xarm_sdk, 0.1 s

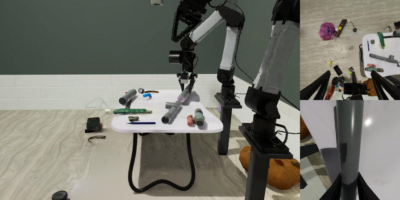R 196 -297 38, 2 16 -99, 97 -23 -2, 34. L 275 275 315, 47 1 -88, 1 -100 -1, 95. Camera 294 938 319, 7 -96 -26, -100 -8 0
right.set_servo_cartesian([195.8, -297.0, 37.7, -179.0, -9.4, 76.7])
right.set_gripper_position(307)
left.set_servo_cartesian([275.2, 274.6, 314.8, -179.5, -28.2, 0.4])
left.set_gripper_position(850)

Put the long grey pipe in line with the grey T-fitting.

right.set_servo_cartesian([204.1, -290.3, 35.5, -180.7, -9.2, 76.7])
right.set_gripper_position(0)
left.set_servo_cartesian([275.2, 274.6, 314.8, -179.5, -28.2, 0.3])
